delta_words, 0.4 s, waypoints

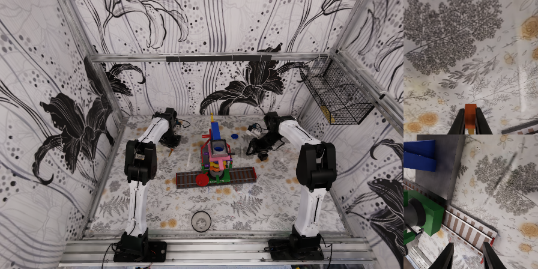R 236 791 535, -51 86 -2, 81 48 34, 36. L -164 834 606, 3 99 12, 94 1 -33, 12. Camera 897, -1 77 64, 100 1 0

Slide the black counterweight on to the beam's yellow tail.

R right 13 down 11 away 13 tipnear 6 cw 19 tipright 13 open 7 L right 0 close 12
